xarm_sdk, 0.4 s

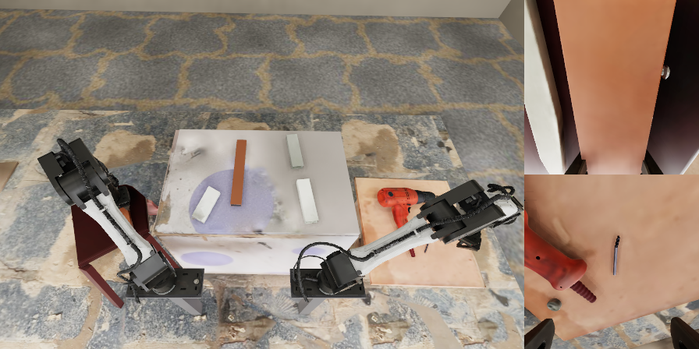R 160 -658 103, 3 7 -100, -53 -85 -8, 93. L 273 462 59, -1 -1 -100, 42 -91 0, 37. Camera -186 -30 1007, 55 -1 -84, 0 -100 2
right.set_servo_cartesian([159.9, -657.9, 102.9, -175.7, 0.4, -31.9])
right.set_gripper_position(839)
left.set_servo_cartesian([272.5, 461.8, 59.4, 179.8, 0.7, 25.1])
left.set_gripper_position(333)

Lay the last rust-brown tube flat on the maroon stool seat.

right.set_servo_cartesian([160.0, -658.0, 103.1, -175.6, 0.3, -31.9])
right.set_gripper_position(846)
left.set_servo_cartesian([271.9, 459.3, 59.7, 179.8, 0.7, 25.6])
left.set_gripper_position(431)
